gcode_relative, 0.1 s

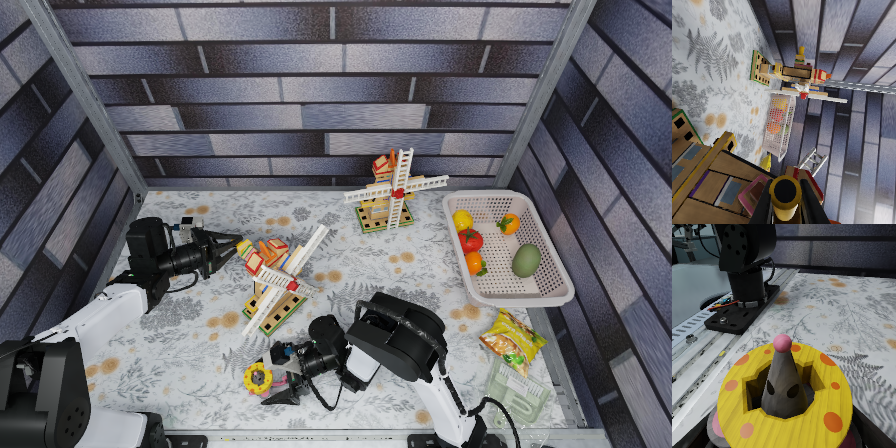R 132 99 27, -28 93 -22, 96 28 -3, 80. L 378 161 206, 54 -80 -25, 19 -17 97, 18. Camera -120 -59 874, 64 0 -77, 0 -100 0

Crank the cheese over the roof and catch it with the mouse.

T1 G91 G1 X0.6 Y-0.8 Z0.0 A0.0 B0.0 C0.0 S81.3
T2 G91 G1 X0.0 Y0.0 Z0.0 A0.0 B0.0 C0.0 S0.0
